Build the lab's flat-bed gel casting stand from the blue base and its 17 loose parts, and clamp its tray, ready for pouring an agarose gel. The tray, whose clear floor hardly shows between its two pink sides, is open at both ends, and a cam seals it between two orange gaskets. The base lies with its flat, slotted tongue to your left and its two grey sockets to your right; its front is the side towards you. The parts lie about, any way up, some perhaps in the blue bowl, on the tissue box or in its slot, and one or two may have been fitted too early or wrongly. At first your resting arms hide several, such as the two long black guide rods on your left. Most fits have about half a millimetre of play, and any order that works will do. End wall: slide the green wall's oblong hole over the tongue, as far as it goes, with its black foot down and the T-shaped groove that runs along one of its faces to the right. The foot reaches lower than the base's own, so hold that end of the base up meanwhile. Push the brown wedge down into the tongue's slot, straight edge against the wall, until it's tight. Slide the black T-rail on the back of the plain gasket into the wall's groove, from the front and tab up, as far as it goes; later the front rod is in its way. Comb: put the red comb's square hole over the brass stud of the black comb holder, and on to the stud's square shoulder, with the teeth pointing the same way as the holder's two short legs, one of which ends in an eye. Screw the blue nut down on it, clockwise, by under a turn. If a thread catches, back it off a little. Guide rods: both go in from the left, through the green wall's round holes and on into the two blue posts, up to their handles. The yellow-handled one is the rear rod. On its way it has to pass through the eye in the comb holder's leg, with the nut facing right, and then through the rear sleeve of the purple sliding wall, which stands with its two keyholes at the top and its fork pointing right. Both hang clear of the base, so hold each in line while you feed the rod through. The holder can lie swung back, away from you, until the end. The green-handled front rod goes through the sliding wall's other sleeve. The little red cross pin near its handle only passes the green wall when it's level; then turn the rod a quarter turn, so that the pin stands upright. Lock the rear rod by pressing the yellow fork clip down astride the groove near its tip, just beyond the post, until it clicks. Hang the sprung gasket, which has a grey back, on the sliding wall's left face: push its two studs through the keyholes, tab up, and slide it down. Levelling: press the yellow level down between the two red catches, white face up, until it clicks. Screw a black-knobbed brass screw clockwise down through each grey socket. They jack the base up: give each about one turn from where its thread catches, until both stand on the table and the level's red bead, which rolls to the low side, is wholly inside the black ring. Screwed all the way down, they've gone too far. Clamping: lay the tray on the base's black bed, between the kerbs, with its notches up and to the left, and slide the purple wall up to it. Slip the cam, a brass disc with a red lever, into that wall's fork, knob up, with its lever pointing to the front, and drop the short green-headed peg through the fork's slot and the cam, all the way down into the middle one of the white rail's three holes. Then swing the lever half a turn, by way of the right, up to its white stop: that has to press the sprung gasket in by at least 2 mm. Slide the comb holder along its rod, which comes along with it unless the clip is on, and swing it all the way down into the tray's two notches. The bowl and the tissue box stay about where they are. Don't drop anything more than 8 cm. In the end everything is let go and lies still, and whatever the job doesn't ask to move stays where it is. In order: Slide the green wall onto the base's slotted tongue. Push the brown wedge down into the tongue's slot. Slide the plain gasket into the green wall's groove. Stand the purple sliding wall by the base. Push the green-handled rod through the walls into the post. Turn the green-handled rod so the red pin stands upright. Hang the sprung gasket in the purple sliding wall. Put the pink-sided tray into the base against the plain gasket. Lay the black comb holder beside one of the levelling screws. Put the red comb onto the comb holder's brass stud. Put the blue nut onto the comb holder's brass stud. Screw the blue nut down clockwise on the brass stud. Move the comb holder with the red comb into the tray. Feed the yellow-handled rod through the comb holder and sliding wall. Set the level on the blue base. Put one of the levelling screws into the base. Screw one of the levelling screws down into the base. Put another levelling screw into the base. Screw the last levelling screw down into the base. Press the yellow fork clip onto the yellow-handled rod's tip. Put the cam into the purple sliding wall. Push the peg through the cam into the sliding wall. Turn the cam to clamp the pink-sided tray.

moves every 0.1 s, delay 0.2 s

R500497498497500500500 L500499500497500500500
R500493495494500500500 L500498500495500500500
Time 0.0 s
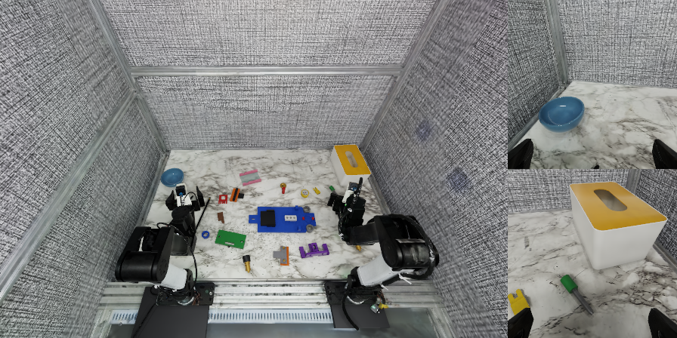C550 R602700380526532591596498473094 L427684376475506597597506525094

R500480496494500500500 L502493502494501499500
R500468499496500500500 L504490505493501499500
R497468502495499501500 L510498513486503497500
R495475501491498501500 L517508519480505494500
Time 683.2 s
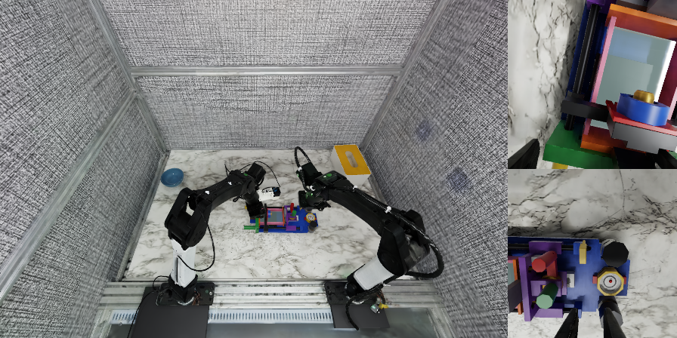C550 R555692360501597525600499499021 L506707364531595505520498402083

hold
hold
L499501500500500500495
L499501500500500500495
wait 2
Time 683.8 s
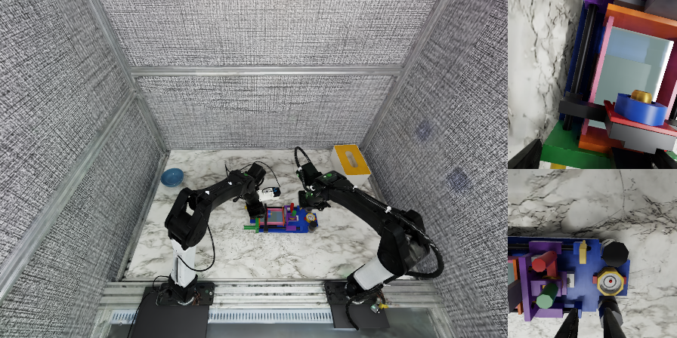C550 R555692360501597525600499499021 L506707364531595504520498402079

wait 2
L499501500500500500494
L499501500500500500494
L499501499500500500495
hold
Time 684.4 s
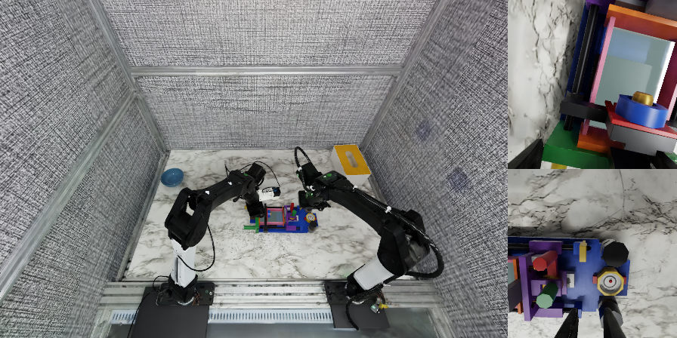C550 R555692360501597525600499499021 L506707364531595505521498402077

hold
L499501499500500500506
hold
hold
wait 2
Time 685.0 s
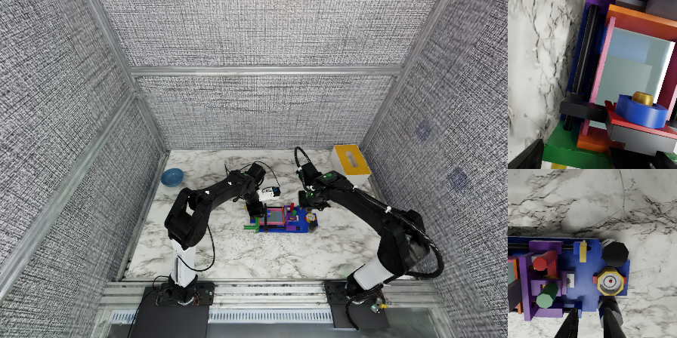C550 R555692360501597525600499499021 L506707364531595505521498402077

hold
hold
hold
L499500500500500501515
L499499501500500500515
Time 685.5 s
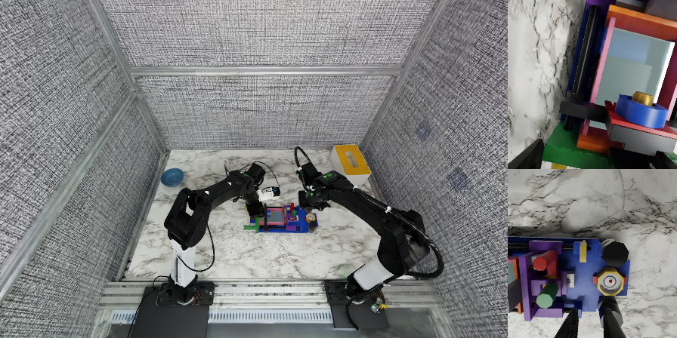C550 R555692360501597525600499499021 L506707364532595505521498402077

L500498501500500500509
L501497500
L495487496498500500500
L489476492497501501500
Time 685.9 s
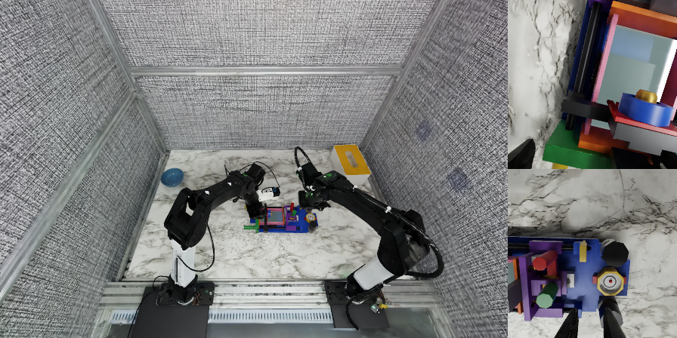C550 R555692360501597525600499499021 L506708365531595506521499402091

L483463493496497501500
L478451494497494502500
L474451499498480502500
L472458502499467502500
L466474502498450502500
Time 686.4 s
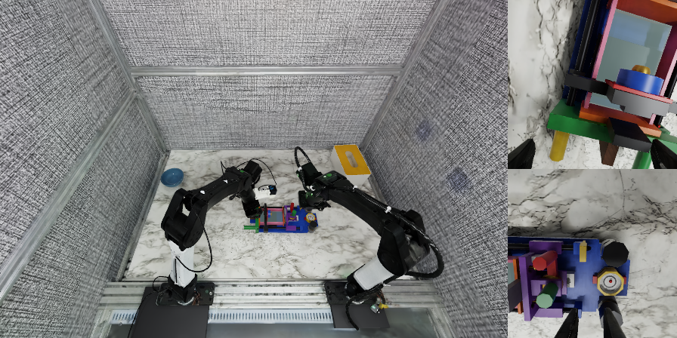C550 R555692360501597525600499499021 L499701364527596504527496404091

L461488502498439503500
L458499498498434502500
L460501500501433501500
L462496500504435500500
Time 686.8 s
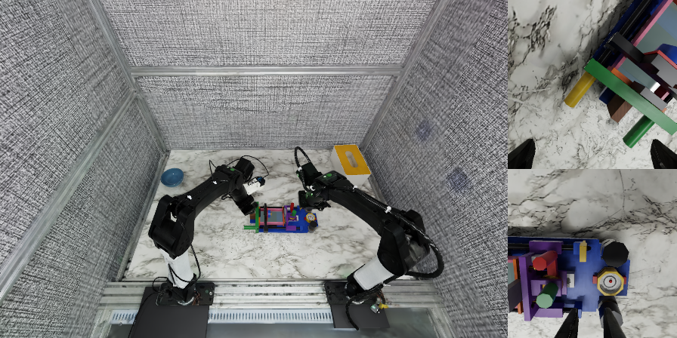C550 R555692360501597525600499499021 L488699363516598512570497429091

L464492500507437499500
L469483498507448499500
L474478496507458499500
L485473499506475499500
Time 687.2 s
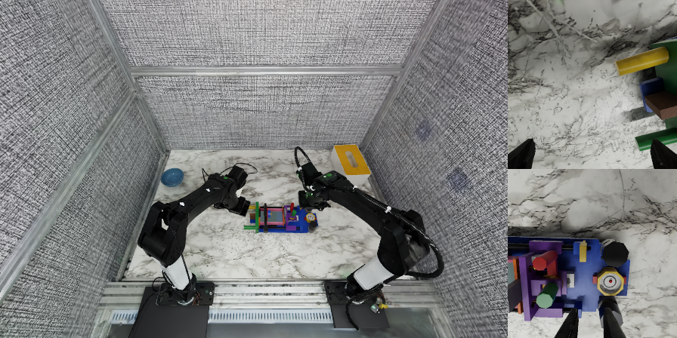C550 R555692360501597525600499499021 L476701359503598519598501480091

L493472499504488499500
L497478500502495499500
L499481501502498499500
L500482503503498498500
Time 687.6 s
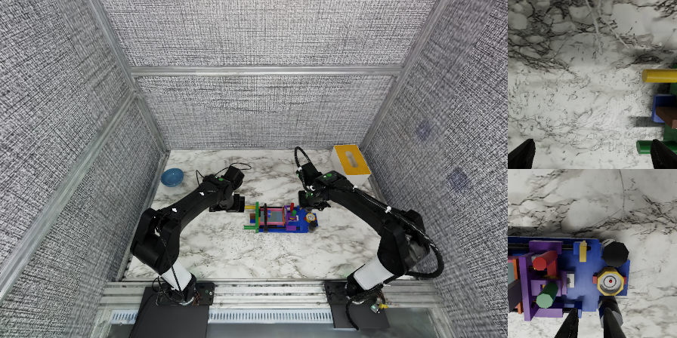C550 R555692360501597525600499499021 L473697359499598522600502498091

L501483503503498498500
L501483504504498498500
L501483504504499498500
L501485503504499498500
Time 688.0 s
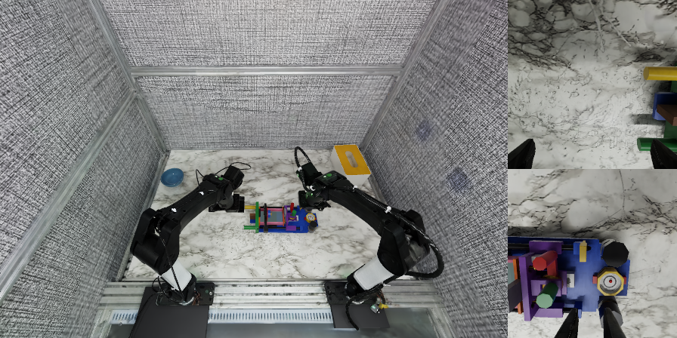C550 R555692360501597525600499499021 L473697359499598522600502498091

L500490502
L500496501
hold
hold
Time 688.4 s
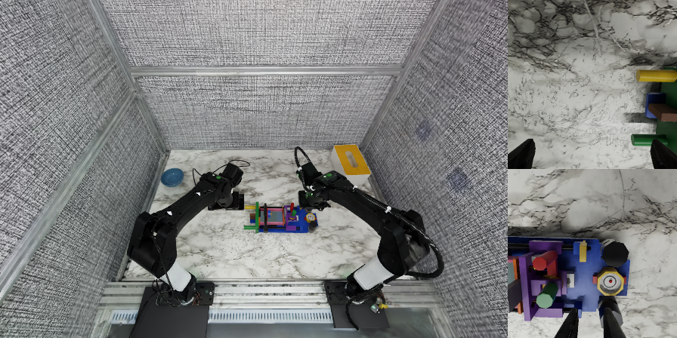C550 R555692360501597525600499499021 L473693359501597525600500499091

hold
hold
hold
hold
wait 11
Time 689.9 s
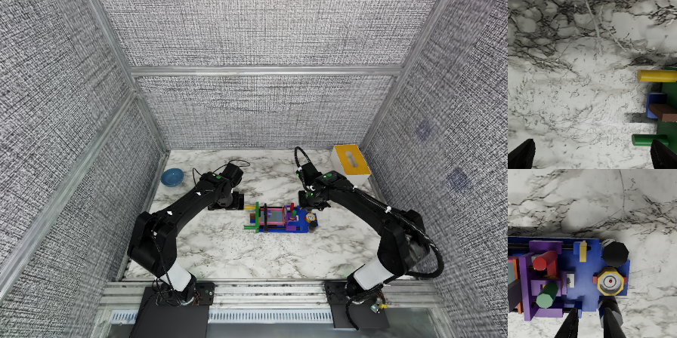C550 R555692360501597525600499499021 L473693359500597525600500499091

hold
hold
hold
hold
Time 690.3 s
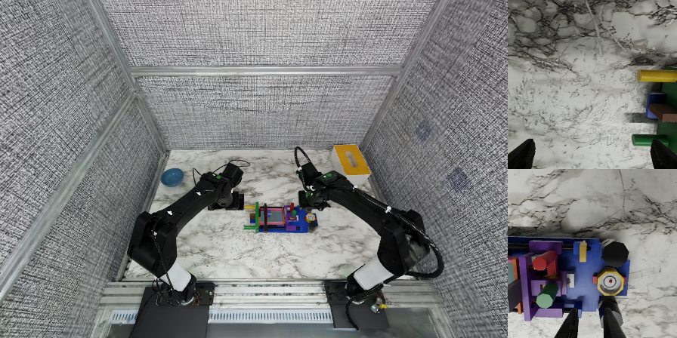C550 R555692360501597525600499499021 L473693359500597525600500499091

done
